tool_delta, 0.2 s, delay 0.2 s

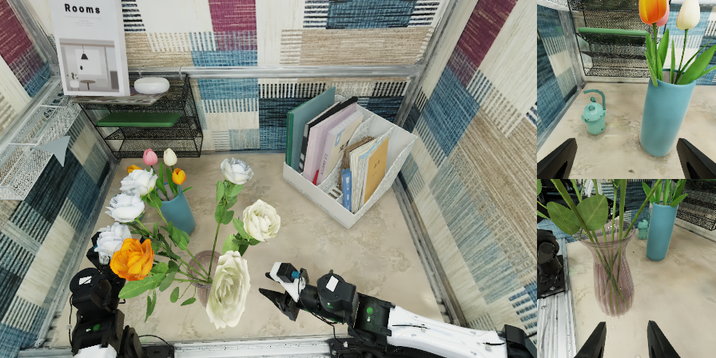R -1 699 238, -88 26 39, 41 2 91, 39. L -373 690 360, -5 10 99, 100 -1 5, 92. Camera 886, 0 78 63, 100 0 0

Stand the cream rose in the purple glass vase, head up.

R471488488504492496501 L500500500
